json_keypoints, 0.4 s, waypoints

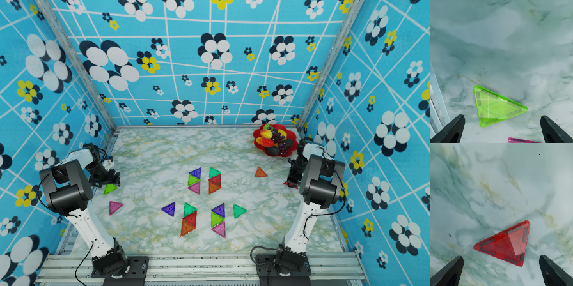R 366 -437 27, -1 1 -100, -91 41 1, 84. L 341 459 28, -2 0 -100, 6 -100 0, 84. Camera -116 -49 898, 64 -1 -77, -1 -100 0
{"right": {"points": [366.9, -438.3, 146.9, 413.2, -458.4, 26.2, 318.1, -415.4, 27.7]}, "left": {"points": [343.1, 459.4, 148.3, 343.8, 407.7, 28.3, 338.1, 511.1, 28.4]}}

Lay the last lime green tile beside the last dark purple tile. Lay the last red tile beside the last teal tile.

{"right": {"points": [367.2, -442.5, 140.4, 409.7, -461.5, 19.6, 321.4, -421.6, 21.1]}, "left": {"points": [339.6, 459.5, 141.6, 340.8, 410.8, 21.6, 333.7, 507.9, 21.6]}}
